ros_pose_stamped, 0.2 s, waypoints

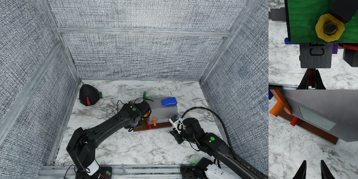R 203 -162 134, 51 36 -78, 57 -82 -1, 26. L 240 86 145, 23 1 -97, 12 -99 1, 11. Camera -92 98 900, 63 -3 -78, -1 -100 3
right_pose: {position: {x: 0.2032, y: -0.1620, z: 0.1337}, orientation: {x: -0.900, y: -0.283, z: -0.315, w: 0.103}}
right_gripper: {position: 0.0259}
left_pose: {position: {x: 0.2396, y: 0.0858, z: 0.1448}, orientation: {x: 0.991, y: 0.060, z: 0.117, w: 0.000}}
left_gripper: {position: 0.0115}

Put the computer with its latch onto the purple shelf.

right_pose: {position: {x: 0.2029, y: -0.1622, z: 0.1334}, orientation: {x: -0.900, y: -0.283, z: -0.314, w: 0.103}}
right_gripper: {position: 0.0265}
left_pose: {position: {x: 0.2448, y: 0.0867, z: 0.1461}, orientation: {x: 0.992, y: 0.057, z: 0.110, w: 0.000}}
left_gripper: {position: 0.0071}
